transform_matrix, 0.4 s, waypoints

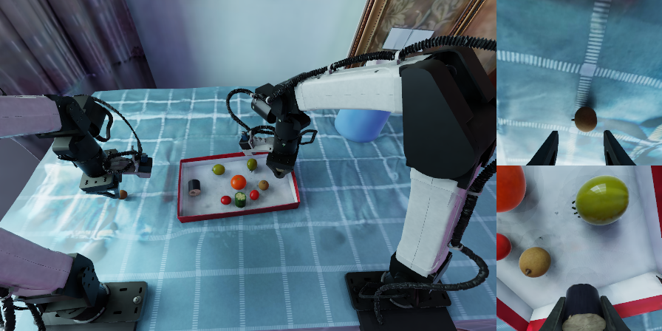R 296 -100 45, -2 -1 -100, 94 -35 -1, 33. L 253 329 44, 2 0 -100, -99 -16 -2, 44. Camera -73 9 551, 61 -3 -80, -4 -100 1
right matrix: 0.347 0.938 -0.016 0.296 0.938 -0.347 -0.008 -0.100 -0.013 -0.012 -1.000 0.045; gripper: 0.033
left matrix: 0.164 -0.986 0.016 0.253 -0.987 -0.164 -0.003 0.329 0.006 -0.016 -1.000 0.044; gripper: 0.044

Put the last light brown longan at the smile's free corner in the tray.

right matrix: 0.348 0.937 -0.015 0.291 0.937 -0.349 -0.012 -0.104 -0.017 -0.010 -1.000 0.022; gripper: 0.029
left matrix: 0.165 -0.986 -0.004 0.248 -0.986 -0.165 0.000 0.329 -0.001 0.004 -1.000 0.016; gripper: 0.043
